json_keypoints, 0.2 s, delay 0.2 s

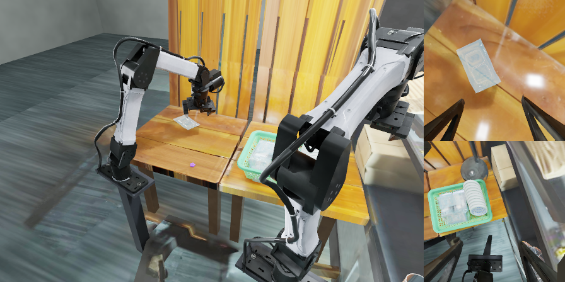R 270 -352 311, 50 0 -87, -1 -100 0, 92. L 411 292 77, 26 37 -89, 77 -63 -3, 91. Camera -360 -354 641, 66 48 -58, 59 -81 0
{"right": {"points": [210.5, -351.7, 415.5, 270.7, -296.0, 311.6, 269.8, -407.8, 311.3]}, "left": {"points": [379.3, 248.0, 183.5, 453.9, 257.0, 74.7, 367.7, 327.4, 78.3]}}

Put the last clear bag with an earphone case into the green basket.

{"right": {"points": [210.4, -351.6, 415.6, 270.7, -295.9, 311.8, 269.8, -407.7, 311.4]}, "left": {"points": [401.5, 302.3, 151.5, 477.2, 347.1, 52.6, 369.0, 374.1, 45.2]}}
